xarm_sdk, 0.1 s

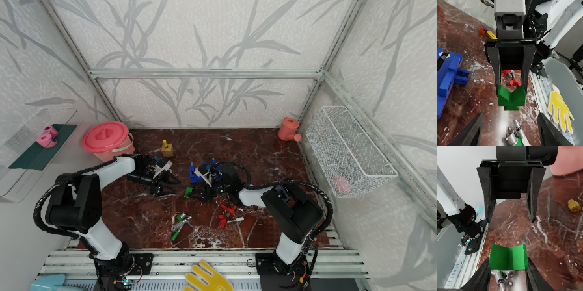R 241 55 129, -9 98 -19, 87 -2 -49, 38. L 256 120 150, -17 -95 -26, -87 3 48, 56. Camera -53 -57 797, 64 0 -77, 0 -100 0
right.set_servo_cartesian([241.2, 54.6, 129.2, -111.7, -58.2, 23.9])
right.set_gripper_position(344)
left.set_servo_cartesian([256.3, 120.0, 150.4, 118.1, -56.7, -34.2])
left.set_gripper_position(499)

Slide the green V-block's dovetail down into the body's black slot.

right.set_gripper_position(246)
left.set_servo_cartesian([254.6, 115.1, 147.8, 119.9, -56.2, -36.0])
left.set_gripper_position(491)
